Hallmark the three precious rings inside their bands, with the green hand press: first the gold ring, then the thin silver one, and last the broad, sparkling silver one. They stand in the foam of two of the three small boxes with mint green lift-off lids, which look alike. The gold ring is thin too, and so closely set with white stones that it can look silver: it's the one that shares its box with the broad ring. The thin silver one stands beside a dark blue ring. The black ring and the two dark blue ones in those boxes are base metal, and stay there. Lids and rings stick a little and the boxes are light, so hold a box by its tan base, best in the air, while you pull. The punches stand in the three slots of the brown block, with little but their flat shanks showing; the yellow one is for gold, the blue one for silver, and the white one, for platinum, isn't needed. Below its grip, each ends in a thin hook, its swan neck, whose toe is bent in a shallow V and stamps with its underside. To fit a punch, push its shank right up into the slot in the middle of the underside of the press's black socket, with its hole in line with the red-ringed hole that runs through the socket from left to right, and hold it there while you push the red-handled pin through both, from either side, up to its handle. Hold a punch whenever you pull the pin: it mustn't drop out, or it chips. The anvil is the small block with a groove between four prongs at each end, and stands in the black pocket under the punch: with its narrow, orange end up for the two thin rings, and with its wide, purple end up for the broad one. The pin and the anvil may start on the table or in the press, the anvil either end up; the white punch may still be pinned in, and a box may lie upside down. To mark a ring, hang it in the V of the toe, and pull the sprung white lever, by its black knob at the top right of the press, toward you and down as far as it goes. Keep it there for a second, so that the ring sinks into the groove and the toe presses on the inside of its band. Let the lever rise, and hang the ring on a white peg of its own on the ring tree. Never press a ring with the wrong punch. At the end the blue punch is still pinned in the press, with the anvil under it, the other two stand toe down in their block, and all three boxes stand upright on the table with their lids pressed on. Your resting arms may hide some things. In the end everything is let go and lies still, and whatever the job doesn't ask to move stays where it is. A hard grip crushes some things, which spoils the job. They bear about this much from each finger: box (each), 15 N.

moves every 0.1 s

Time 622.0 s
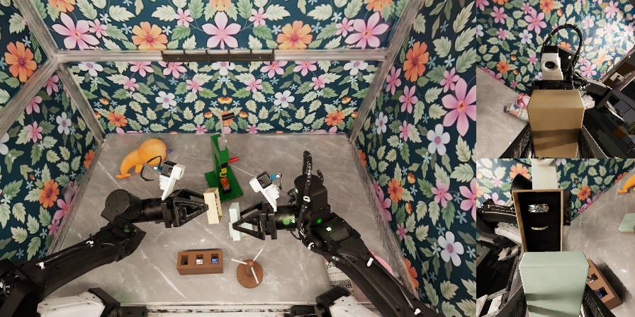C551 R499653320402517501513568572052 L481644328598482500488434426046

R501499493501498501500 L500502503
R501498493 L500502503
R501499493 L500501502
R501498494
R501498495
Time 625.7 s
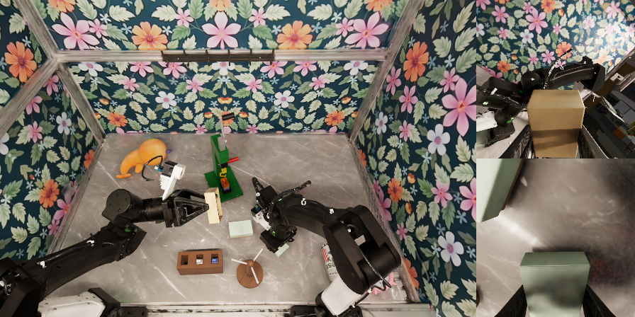C551 R530722333498600503578500563052 L482644329598482500488433427046

R502501498
R501500498
R501500498
hold
hold
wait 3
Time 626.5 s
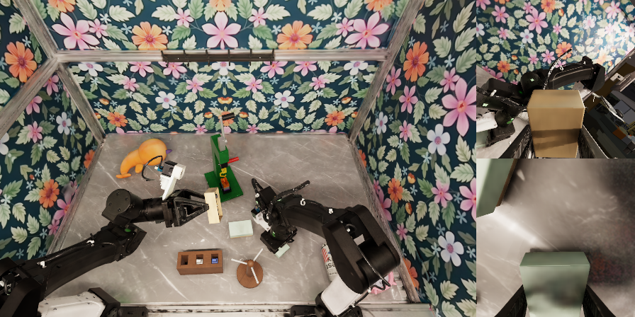C551 R531722333500600502578499562052 L482644329598482500488433427046

hold
hold
R500499501500500500517
R500499500500500500517
R500499500500500500510
R499499501
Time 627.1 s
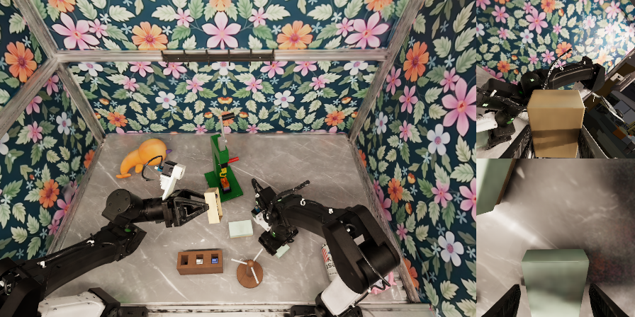C551 R531722332500600502578499562068 L482644329598482500488433427046

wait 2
R499486500
R500473499499499500500
R493458505504492506500
R485448513509485512500
R479444515516478519500
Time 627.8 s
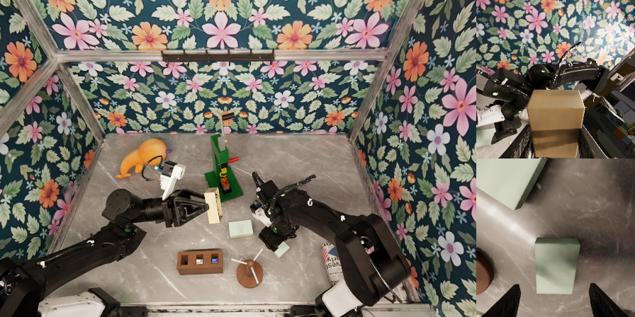C551 R529711333495600506573499568068 L482644329598482500488433427046

R476444514520472523500
R473443511523469526500
R469442509525466527500
R465442504527464528500
R462442501528463528500
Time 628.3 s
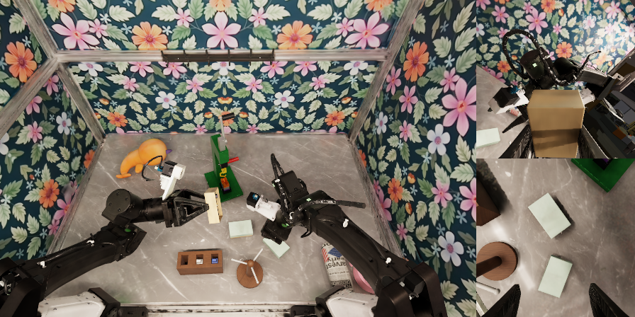C551 R523692335464590524550497587068 L482644329598482500488433427046

R461441497529463528500
R461439495530463528500
R462438492532463528500
R464436490533463528500
R466434488535463528500
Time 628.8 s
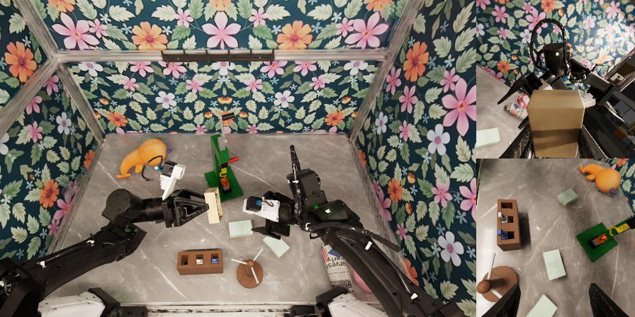C551 R511671332426561527513474596068 L482644329598482500488433427046

R468432487536463528500
R471433486535464528500
R474433484535465527500
R479437487533470524500
R482442490530473522500
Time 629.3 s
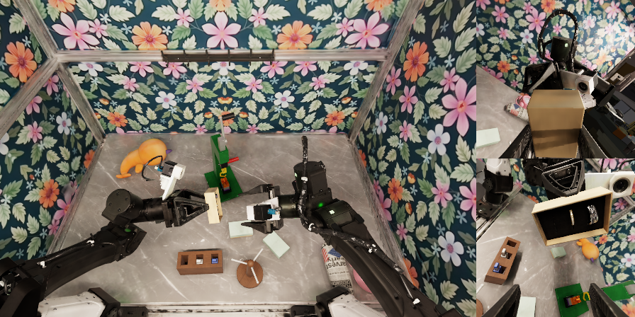C551 R503655329406533511492447584068 L482644329598482500488433427046

R484450496526480517500
R485457500522486514500
R482469497516489510500
R479479494512490508500
R483483494508493506500
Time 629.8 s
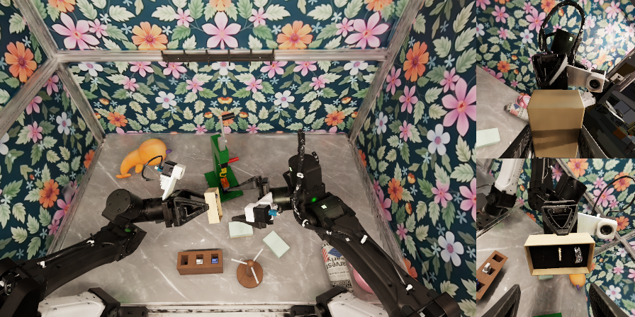C551 R496647328402519499486432571068 L482644329598482500488433427046

R491484498507496505500
R497485501506499504500
R499487502505499503500
R499488502504499503500
R499488502504499503500
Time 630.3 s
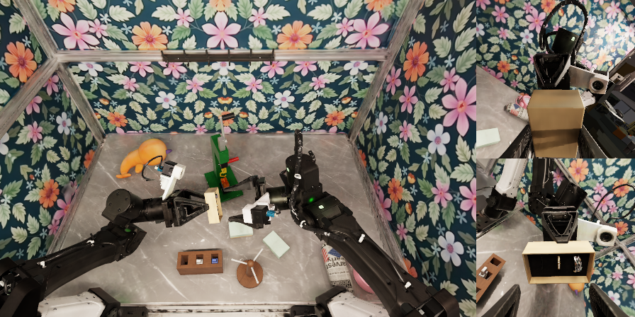C551 R494646327402518497486430570068 L482644329598482500488433427046

R499488501504499503500
R499490501503499502500
R500494500
R500498500
hold
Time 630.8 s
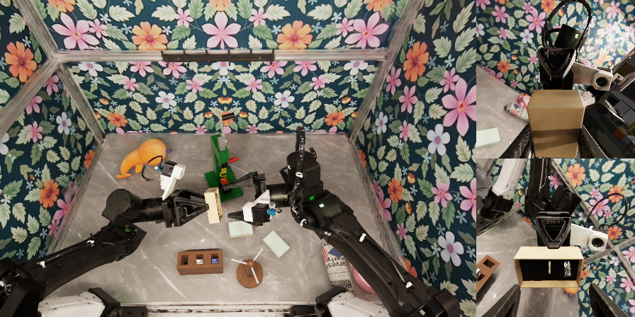C551 R494643328401515497487427567068 L482644329598482500488433427046

hold
hold
hold
R498502498500500500495
R496502497500500500495
R495503497500501500490
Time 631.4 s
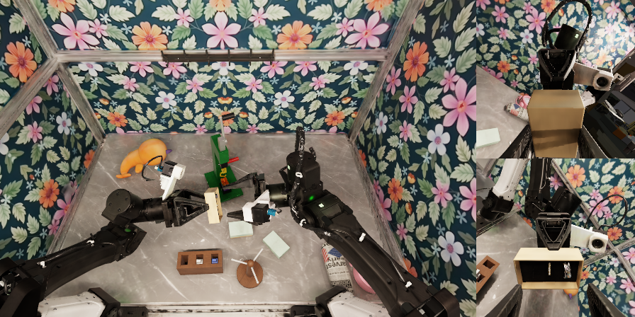C551 R493643327401515496486427567062 L482644329598482500488433427046

R493505497499501500490
R494506498499502499490
R494508498499502499490
R496509499498502499490
R498509500498503499490
